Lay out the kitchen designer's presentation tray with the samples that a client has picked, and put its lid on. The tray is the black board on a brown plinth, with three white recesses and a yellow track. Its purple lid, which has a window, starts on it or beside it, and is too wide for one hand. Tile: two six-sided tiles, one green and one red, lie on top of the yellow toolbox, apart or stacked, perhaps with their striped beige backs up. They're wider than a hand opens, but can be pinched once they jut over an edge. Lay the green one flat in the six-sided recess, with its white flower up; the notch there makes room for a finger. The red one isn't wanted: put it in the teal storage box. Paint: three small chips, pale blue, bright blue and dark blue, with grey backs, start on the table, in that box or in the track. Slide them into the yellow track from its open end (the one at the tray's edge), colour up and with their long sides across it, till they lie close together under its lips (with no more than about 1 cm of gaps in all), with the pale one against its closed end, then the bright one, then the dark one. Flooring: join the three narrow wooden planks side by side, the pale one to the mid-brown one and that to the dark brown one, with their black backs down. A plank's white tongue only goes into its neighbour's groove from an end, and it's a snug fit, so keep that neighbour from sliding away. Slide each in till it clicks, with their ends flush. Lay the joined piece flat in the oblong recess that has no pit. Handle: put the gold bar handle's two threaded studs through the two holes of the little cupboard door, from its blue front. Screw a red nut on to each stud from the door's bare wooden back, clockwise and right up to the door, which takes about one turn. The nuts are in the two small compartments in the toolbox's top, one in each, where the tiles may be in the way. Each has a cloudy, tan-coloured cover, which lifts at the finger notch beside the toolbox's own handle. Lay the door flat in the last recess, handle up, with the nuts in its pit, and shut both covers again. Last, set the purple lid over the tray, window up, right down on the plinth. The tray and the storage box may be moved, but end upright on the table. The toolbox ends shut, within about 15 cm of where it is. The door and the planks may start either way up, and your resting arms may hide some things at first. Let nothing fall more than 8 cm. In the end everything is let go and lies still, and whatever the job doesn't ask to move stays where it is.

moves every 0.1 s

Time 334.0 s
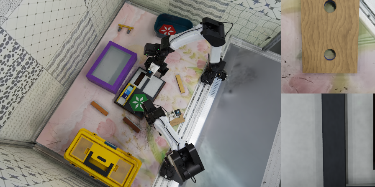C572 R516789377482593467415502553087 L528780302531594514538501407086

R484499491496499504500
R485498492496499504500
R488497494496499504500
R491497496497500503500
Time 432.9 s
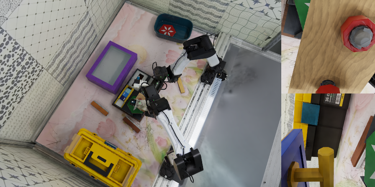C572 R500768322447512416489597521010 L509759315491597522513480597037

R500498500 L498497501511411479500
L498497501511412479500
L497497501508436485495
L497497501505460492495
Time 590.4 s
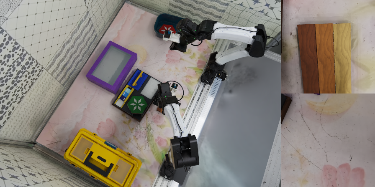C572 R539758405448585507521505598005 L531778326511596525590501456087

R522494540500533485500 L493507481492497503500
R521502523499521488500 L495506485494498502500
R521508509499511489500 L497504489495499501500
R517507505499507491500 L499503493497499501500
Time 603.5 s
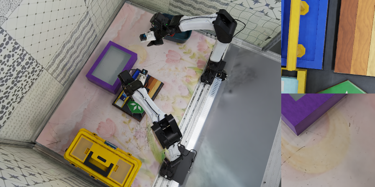C572 R503771420442582499465476590030 L490767343514592536590504456070

R437506505514459512506 L476462456513505489494
R439508505514458512509 L491470469510506492500
R441509504513458511506 L503476483507507495500
R444512502513458510509 L514479495506507498500
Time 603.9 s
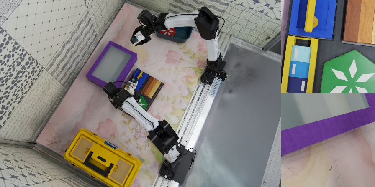C572 R482774424437576487437459566041 L482763334520588542590500457066

R447514500512459508506 L515480499505506499500
R469513495507470504500 L511481497504504499500
R491511491503481501500 L510481496504503500500
R507510488499489498500 L507483497504502500500
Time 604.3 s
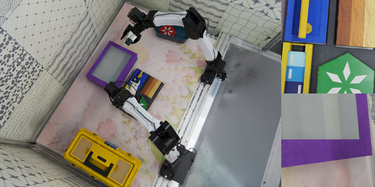C572 R470776426436574478426449543045 L485760334522587544589501454066

R507507491498493498500 L505488498
R506506492497496498500 L502497499
R505506493496497498500 L501503499
R504505495497498498500 L500504499
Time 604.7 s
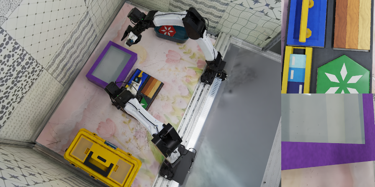C572 R471777424438574475424449540045 L486757334522586546588502453066

R503505497498499499500 L499504500
R502505499 L499504500
R501504500 L499504500
R501504500 L499504500
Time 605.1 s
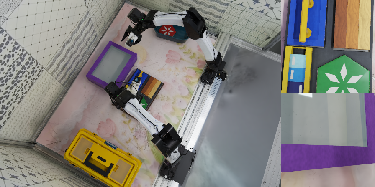C572 R471777424438574474423450540045 L486757334522586546588502453066

R501504501 L499504499
R501504501 L500504499
R500503501 L500504499
R500502500 L500504499
L500504499
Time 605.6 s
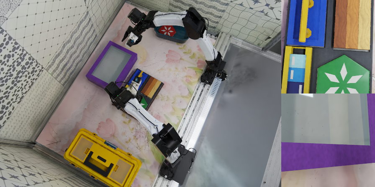C572 R471778424439574474423451540045 L486758334523586546588502453066

L500504499
L501503499
hold
hold
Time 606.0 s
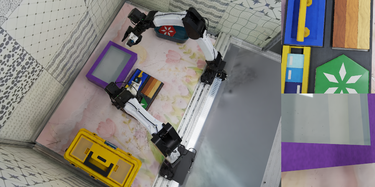C572 R471778424438574474423450540045 L486759333523586545588501453066

hold
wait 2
L486508514503504499490
L472518528506508497490
L460524542509512495484
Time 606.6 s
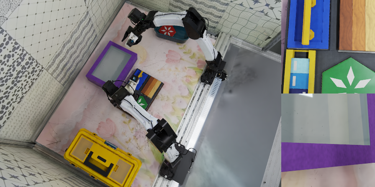C572 R471778424438574474423450541045 L481763338527585545586499450054

L456524545512514495489
L473509530511511497494
L491496515509508498500
L504487503506505499500
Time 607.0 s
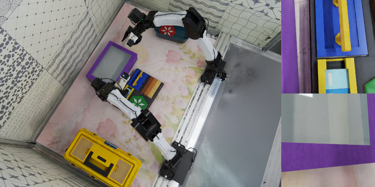C572 R471778424438574474423450541045 L472772347534581548582499443046

L503485503505503500500
L501486504504502500500
L500486503504502501500
L499488503504501501500
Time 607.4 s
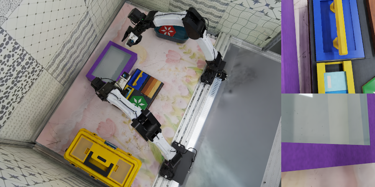C572 R471778424438574474423450541045 L472770347535580549581500441046

L500493501
L500494500
L499495500
L499496500
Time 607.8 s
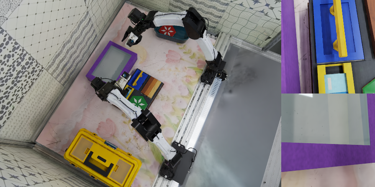C572 R471778424438574474423450541045 L472769348536579550580501441046

L499496500
L499496499
L499498499
hold
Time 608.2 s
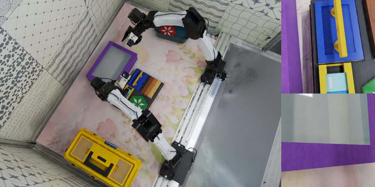C572 R471778424438574474423450541045 L472767348535579551581502441046

L500503500
L500503500
L500503500
L500503500
L500503500
L500503500
L501503500
L501503500
L501503500
hold
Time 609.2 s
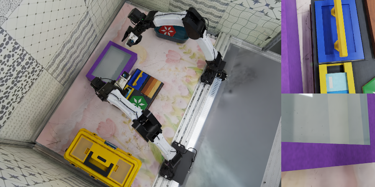C572 R471778424438574474423450541045 L472768348535579551581502441046

hold
R499500500 L482501502502499506500
R498500499 L463501504505497513500
L446501506507495518500
L435501508508494522500
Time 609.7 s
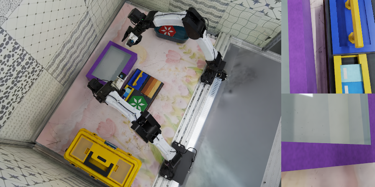C572 R471778424438574474423451541045 L464767348526579556582512444046

L431501510508493524500
L433505511508494525500
L434508511507493524500
L433508511507493524500
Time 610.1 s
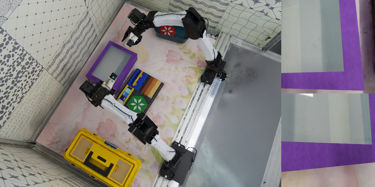C572 R471778424439574474423451541045 L447766349506577563581533452046

R499498500 L440523510506494522500
R499498501 L446535509505494520500
R499498501 L462531507503496515500
R499498500 L476524505501497510500
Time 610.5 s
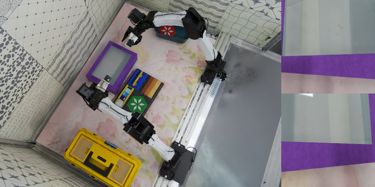C572 R471778424438574474423451541045 L435774351492574567577547457046

R499498500 L483512504501498507500
L487505503501499506500
L490505502500499504500
L492507501499499503500
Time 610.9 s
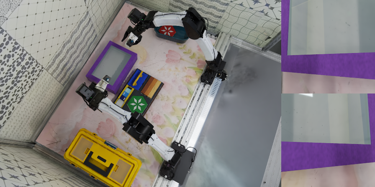C572 R471778424438574474423451541045 L433774352489572568576551458046

L493508500
L495507500
L497504500
L498499500
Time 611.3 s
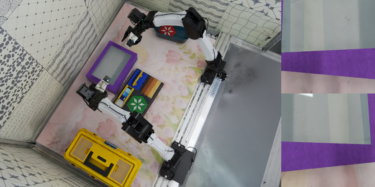C572 R471778424438574474423451541045 L432777351488574567575551458046

L498496501
L498496501
L499496501
L499497501
hold
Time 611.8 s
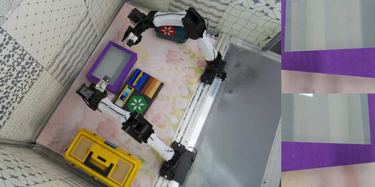C572 R471778424438574474423451541045 L431776351487573567575551458046

hold
hold
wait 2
R499508498 L502509502
R497517496 L502517504
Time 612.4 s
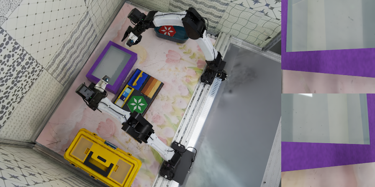C572 R471778424438574474423450541045 L431776352487573567575552458046

R497525495 L503526505
R499535492 L506534505
R502537491498499497500 L507534503
R503534493498499497500 L505529502
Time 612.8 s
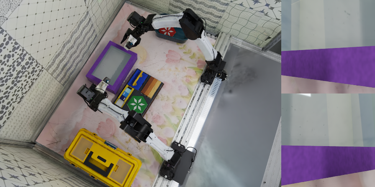C572 R469784424437573475424449541045 L430783352487573567575552459046

R503523495 L504518503
R503515495 L504511502
R504511495 L505509502
R505511494 L507509501
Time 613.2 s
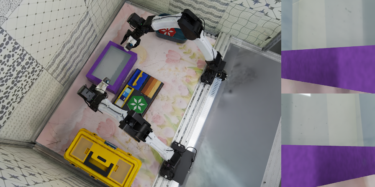C572 R469787424437573475424449541045 L430784353486572568574553459046

R505510494 L507510500
R503507495 L508510500499500497500
R501504497 L507508501
R501502499 L505504502
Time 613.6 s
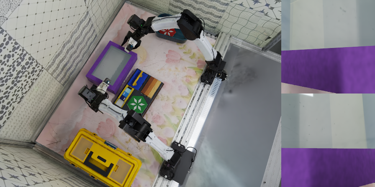C572 R470789422438574474423450541045 L431786352487573567575552459046

L503502501
L501502500
hold
hold
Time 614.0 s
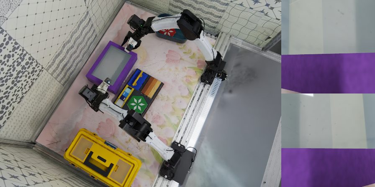C572 R470789422438574474423451541045 L432787353487573567575551459046

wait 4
R499500497 L501499502
R498500495 L503499505
R497500494 L503499506
R496500492 L505499508
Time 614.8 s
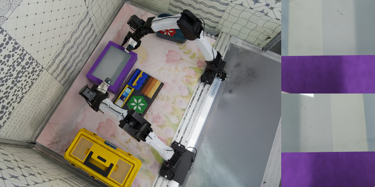C572 R470789422438574473423451541045 L432787353488573567576551459046

R492496480498496502500 L514495519503504499500
R489493469495493504500 L522491528506508498500
R486489460493490506500 L529487535509511497500
R484487451491487507500 L536483543512514496500
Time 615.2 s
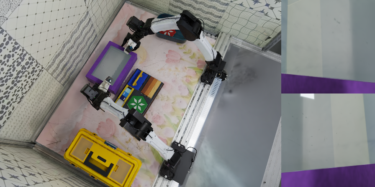C572 R469789419438574472423451541045 L434787355489573567576550458046

R485486452491486507500 L535483542512514496500
R486487453491487507500 L535484541512514496500
R486486453491487507500 L535483540512514496500
R486487452491486507500 L535483540512514496500
R486487452491486507500 L535484540512514496500
R486487453491486507500 L535483540512514496500
R486486453491486507500 L535484540512514496500
R486487452491486507500 L535483540512514496500
R486482453491487507500 L535479540512514496500
R487478453491487506500 L535474540512514496500
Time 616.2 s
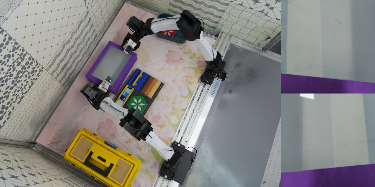C572 R469789419438574472423451541045 L433787355489573567576550458046

R487469453491487506500 L536465540512514496500
R487460452491487506500 L536457540512514496500
R487451452491487507500 L536447540512514497500
R487442453492487508500 L535439540513514498500
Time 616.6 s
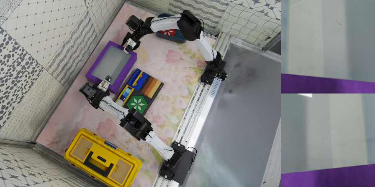C572 R469787419440575471422453542045 L434785355490575566577548457046

R487435453492486508500 L535434540514514498500
R487428452493486509500 L535428540514514499500
R488423452493486510500 L535423540515514499500
R489421452493486511500 L537421539515514499500
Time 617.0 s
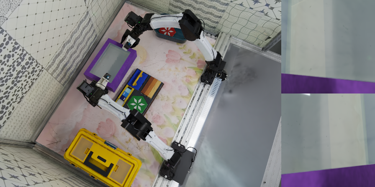C572 R468780420441575471421455542045 L433778355491576565577546457046

R490431451493486511500 L538430539515514500500
R490441451493486511500 L538440538515514500500
R490450451493487511500 L539447538515514500500
R489453452493487511500 L538449538515514500500
